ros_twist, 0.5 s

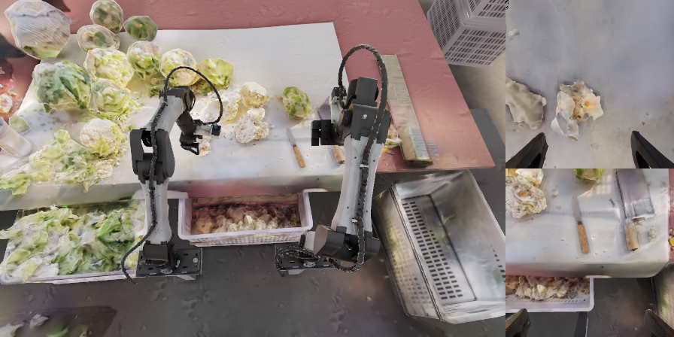R 272 -277 313, 47 1 -88, -1 -100 -2, 93. L 427 147 54, -11 -19 -98, -99 11 9, 73. Camera -149 -40 945, 46 -2 -89, -4 -100 0

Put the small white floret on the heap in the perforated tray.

right_twist: {linear: {x: 0.000, y: 0.000, z: 0.000}, angular: {x: 0.00, y: 0.00, z: 0.00}}
right_gripper: {position: 0.093}
left_twist: {linear: {x: 0.000, y: -0.011, z: -0.049}, angular: {x: 0.00, y: -0.02, z: 0.01}}
left_gripper: {position: 0.073}
